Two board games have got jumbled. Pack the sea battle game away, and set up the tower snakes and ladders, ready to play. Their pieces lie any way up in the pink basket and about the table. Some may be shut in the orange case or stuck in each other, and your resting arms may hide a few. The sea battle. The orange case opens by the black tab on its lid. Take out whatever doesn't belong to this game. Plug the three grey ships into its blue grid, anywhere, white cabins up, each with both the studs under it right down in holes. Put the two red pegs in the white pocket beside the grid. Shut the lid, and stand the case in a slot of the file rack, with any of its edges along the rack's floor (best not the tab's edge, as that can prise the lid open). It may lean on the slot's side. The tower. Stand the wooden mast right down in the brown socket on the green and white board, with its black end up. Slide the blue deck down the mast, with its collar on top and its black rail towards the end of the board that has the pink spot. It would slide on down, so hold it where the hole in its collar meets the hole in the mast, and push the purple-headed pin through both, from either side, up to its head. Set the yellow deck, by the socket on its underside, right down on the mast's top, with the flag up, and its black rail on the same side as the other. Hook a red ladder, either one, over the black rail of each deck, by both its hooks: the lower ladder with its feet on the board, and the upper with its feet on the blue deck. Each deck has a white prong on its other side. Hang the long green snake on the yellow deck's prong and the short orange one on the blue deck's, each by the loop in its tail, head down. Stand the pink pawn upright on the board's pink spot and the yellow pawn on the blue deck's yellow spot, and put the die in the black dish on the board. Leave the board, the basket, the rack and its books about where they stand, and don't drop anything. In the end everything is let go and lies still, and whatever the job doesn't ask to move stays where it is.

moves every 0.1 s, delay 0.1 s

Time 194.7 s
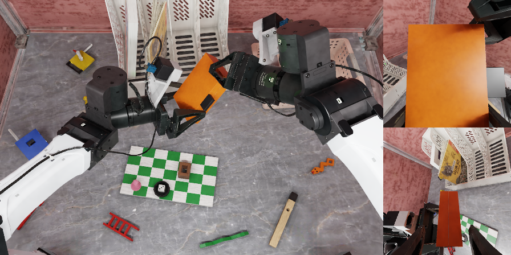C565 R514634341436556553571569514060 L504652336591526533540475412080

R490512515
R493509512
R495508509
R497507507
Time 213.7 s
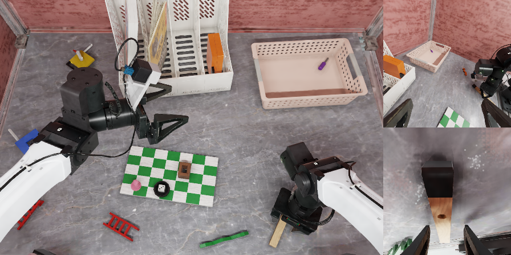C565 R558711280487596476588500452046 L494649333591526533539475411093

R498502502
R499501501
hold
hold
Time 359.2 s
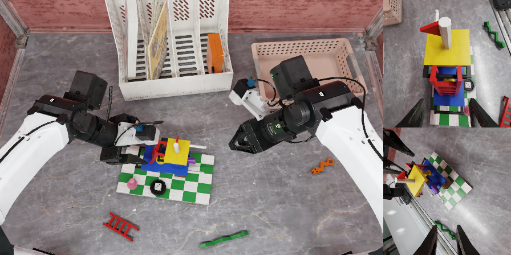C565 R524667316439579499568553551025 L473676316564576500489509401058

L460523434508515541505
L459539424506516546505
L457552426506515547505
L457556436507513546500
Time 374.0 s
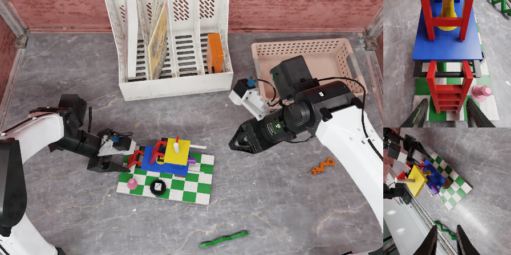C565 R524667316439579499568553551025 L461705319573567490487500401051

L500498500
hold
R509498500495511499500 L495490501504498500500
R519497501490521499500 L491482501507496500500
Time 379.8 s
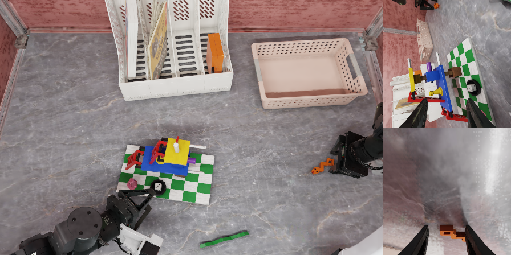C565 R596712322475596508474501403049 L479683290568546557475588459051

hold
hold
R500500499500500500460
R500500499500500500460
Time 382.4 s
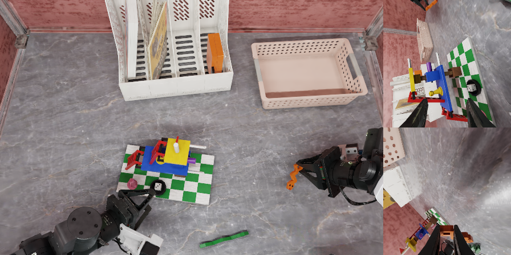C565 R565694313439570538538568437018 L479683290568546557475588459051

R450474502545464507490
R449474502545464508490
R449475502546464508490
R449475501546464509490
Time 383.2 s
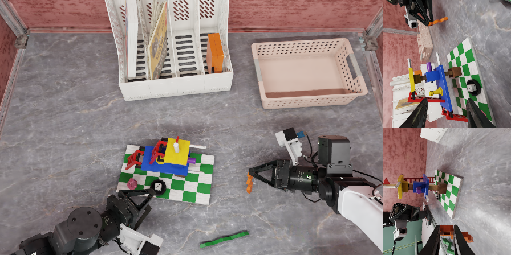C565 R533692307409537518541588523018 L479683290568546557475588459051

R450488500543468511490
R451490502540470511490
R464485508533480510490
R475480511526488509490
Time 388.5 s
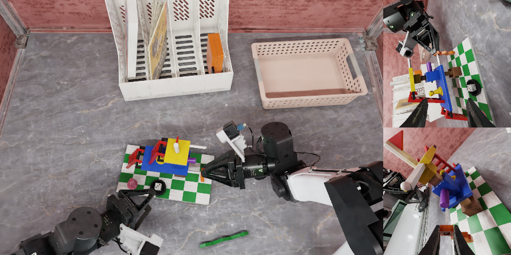C565 R507691308403523495513571569018 L479683290568546557475588459051

hold
R497500500500498500490
R493500500500497500490
R490501500500496500490
R489502499500496500490
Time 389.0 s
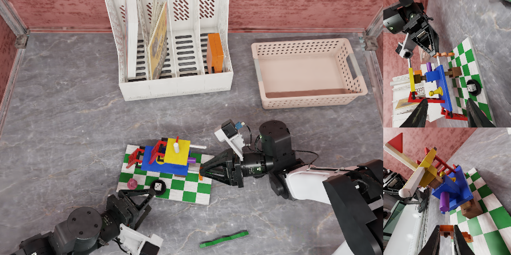C565 R505690309403523493511570570017 L479683290568546557475588459051

R494503499499497500490
R498502498
R501501498
R501501498
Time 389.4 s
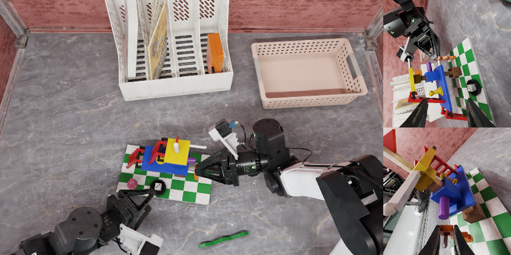C565 R503691309403523491510570570017 L479683290568546557475588459051

R501501498
R501501498
R501501498
R501500498
R501500498
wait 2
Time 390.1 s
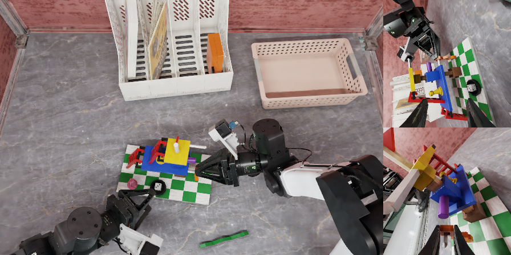C565 R503691309403523491510571570018 L479683290568546557475588459051

hold
hold
hold
hold
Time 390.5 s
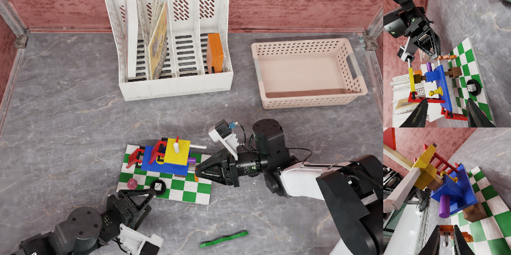C565 R503691308403523490509571570018 L479683290568546557475588459051

R500500500500500500524
R500500500500500500524
R500500500501500500520
hold
hold
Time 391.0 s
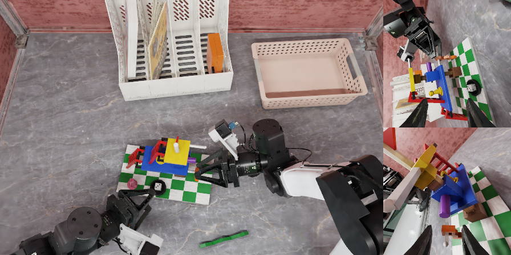C565 R503691308403523490509571570040 L479683290568546557475588459051

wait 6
R507498500500503500500
R515497500500505500500
R525496498499508500500
R533494499500510500500
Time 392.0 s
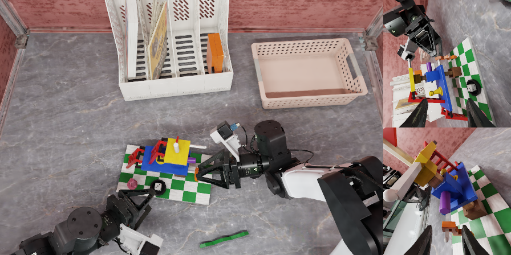C565 R507691308403523493512571569040 L479683290568546557475588459051

R536494496498510497500
R536496490495508495500
R534500482491506492500
R534506474487504489500
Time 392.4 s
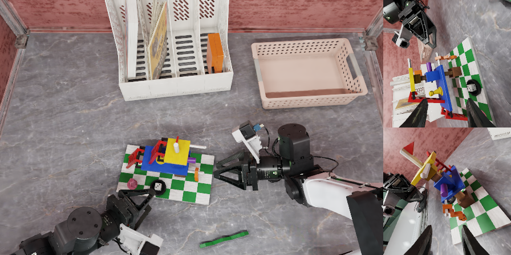C565 R518687308403526504521570568040 L479683290568546557475588459051

R534513465482503486500
R535516459479504484500
R538517453476505480493
R541518447473506477493
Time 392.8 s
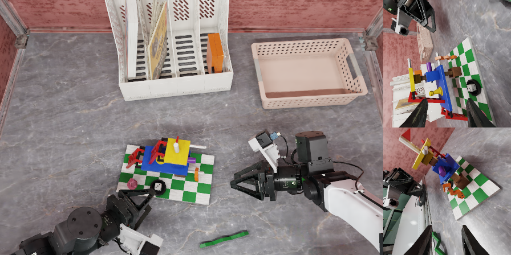C565 R528689299408538504534575556038 L479683290568546557475588459051

R540523439469508473492
R539528431466508471500
R526532434468507473500
R517537439470506476500
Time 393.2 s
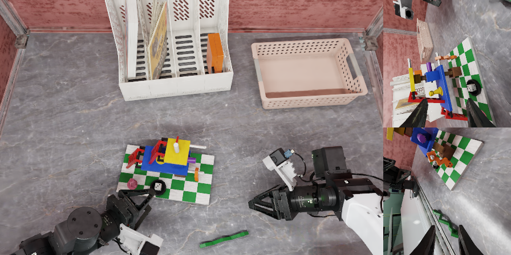C565 R538693285420560502556574536031 L479683290568546557475588459051

R510530457476505483500
R507519475484504489500
R506510489490504493500
R505507491493503495500
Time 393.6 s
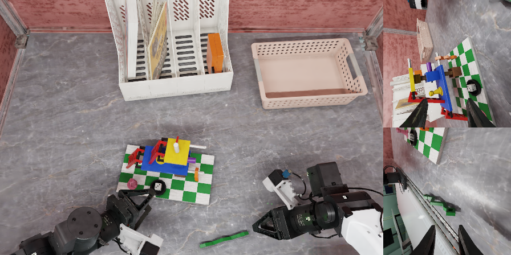C565 R540699277427569494566572524031 L479683290568546557475588459051

R503506491494502497500
R503505491494501497500
R502504491495501498500
R501502494497500499500
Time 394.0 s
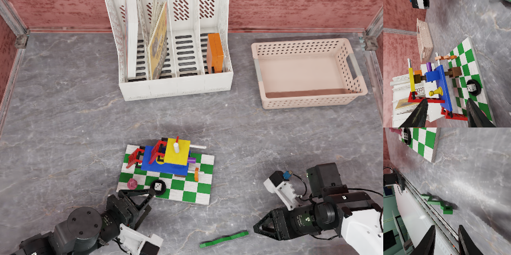C565 R541701276429570492568571520031 L479683290568546557475588459051

R501501496
hold
hold
hold
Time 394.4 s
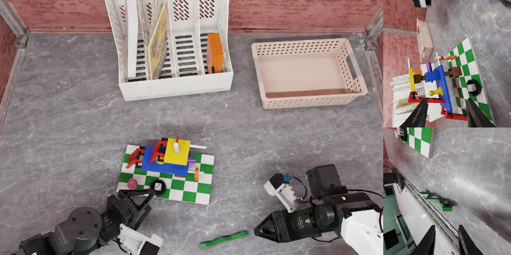C565 R541701274429570491568571518031 L479683290568546557475588459051

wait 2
R497503501
R494505501
R492507501
R491508504
R491507506
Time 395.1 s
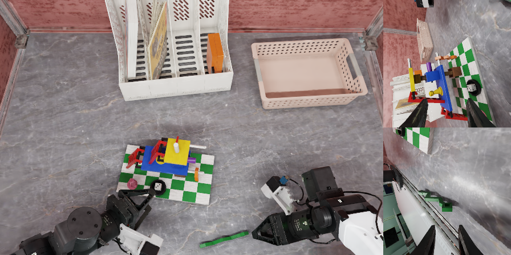C565 R539703273430570489568571519030 L479683290568546557475588459051

R491507507
R490507507
R490508507
R490508506
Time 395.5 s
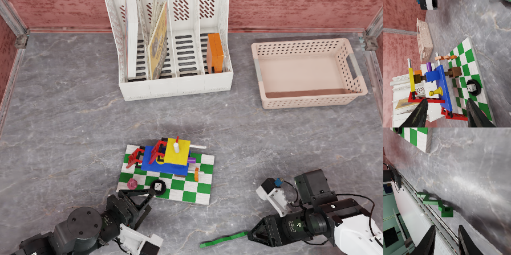C565 R537705272430570489568571519031 L479683290568546557475588459051

R490508507
R491507507
R492506508
R493504508
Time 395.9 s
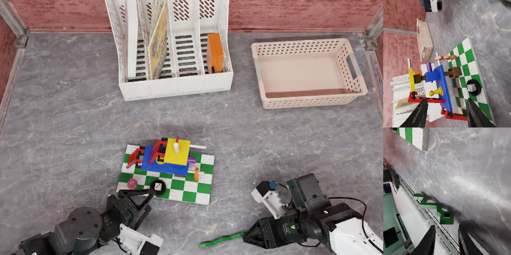C565 R535708272430570489568571519030 L479683290568546557475588459051

R494503508
R495502507
R496501506
R497501506
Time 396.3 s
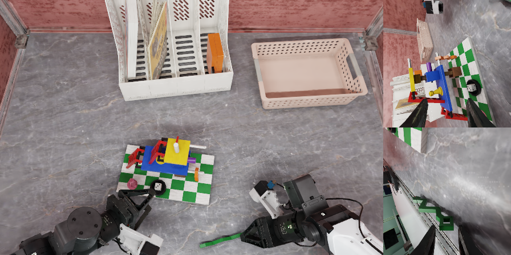C565 R534709272430570490568571519030 L479683290568546557475588459051

R498501505
R498501505
R498500504
R499500504
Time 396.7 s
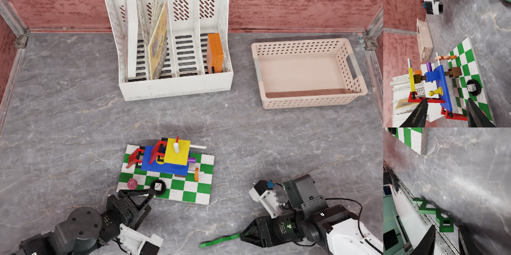C565 R534709273430570490568571518030 L479683290568546557475588459051

R499500503
hold
hold
hold
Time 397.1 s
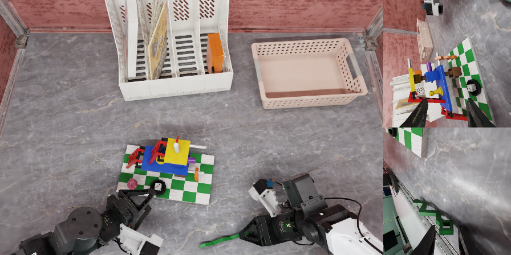C565 R533709274429570491568571519030 L479683290568546557475588459051

hold
hold
R500500500500499500471
R500500500500499500471
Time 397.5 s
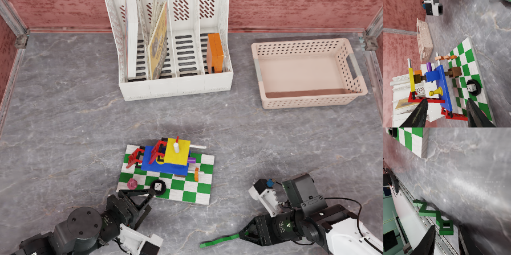C565 R533709273429570491568571519018 L479683290568546557475588459051

R500499500500499500484
R500499500500500499484
R500499500500500499484
hold
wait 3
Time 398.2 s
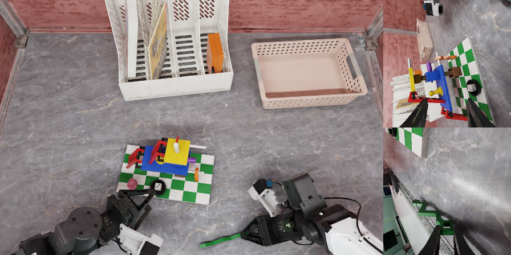C565 R533709273430570491568571519018 L479683290568546557475588459051

hold
hold
hold
hold
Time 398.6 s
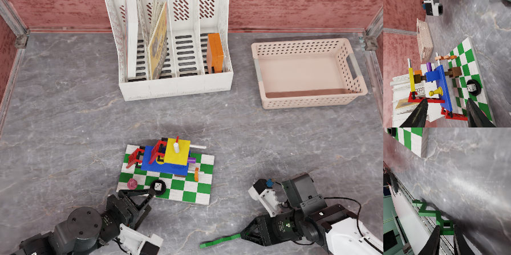C565 R533709273430571491569570519018 L479683290568546557475588459051

R501488500
R502476499500500499490
R500461508509493491490
R499455515517486483490
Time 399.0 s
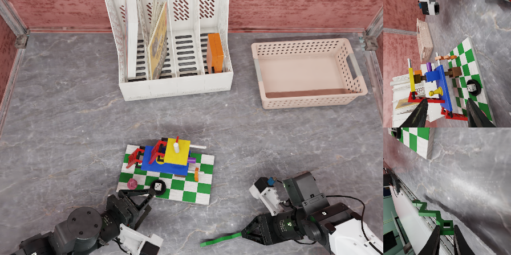C565 R533702275431572494570568522018 L479683290568546557475588459051

R499459521523481476490
R504468524526480472490
R508478527526481468490
R509481531528481467490
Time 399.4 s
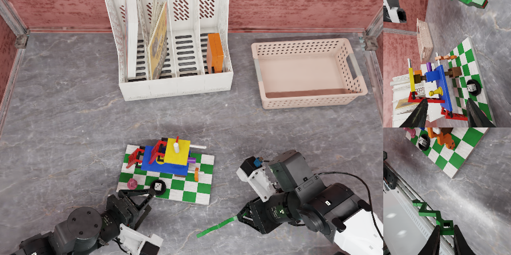C565 R529686283449586503574542553018 L479683290568546557475588459051

R507480535530480467490
R506479538532479468490
R504479541532479468490
R503479543533479468490
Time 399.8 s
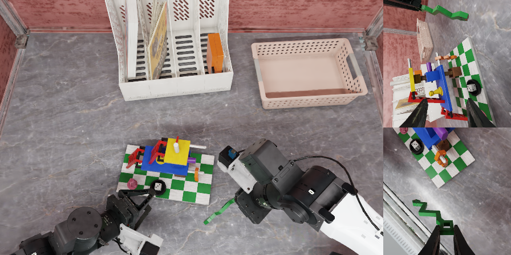C565 R527678293473594522565501576018 L479683290568546557475588459051

R500480544533479468490
R497480544534479468490
R493483543533480470490
R488485543533481472490
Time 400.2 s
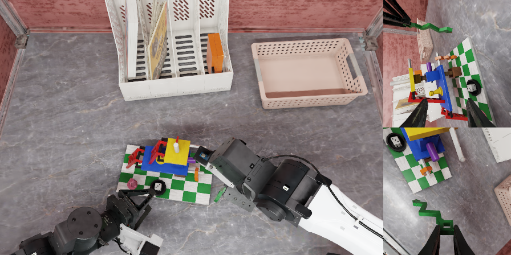C565 R525673304493588546541460582018 L479683290568546557475588459051

R484490539530483476490
R481492536527485480490
R479496528520489486490
R478500522515494491490
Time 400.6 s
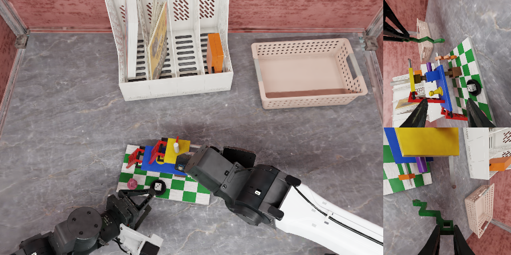C565 R520672312500576565515436575018 L479683290568546557475588459051

R478502516509497495490
R477501513507499498490
R482497511506500501490
R489495509505500502490
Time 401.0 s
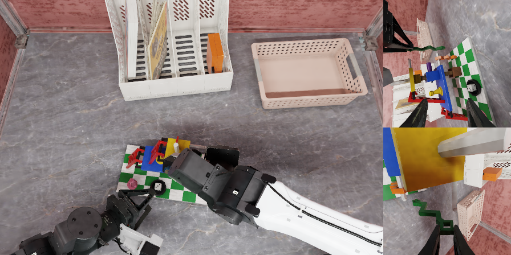C565 R514674314502573569508431572018 L479683290568546557475588459051

R494496507504501502490
R496497506503501501490
R496497506503501501490
R496497506503501501490
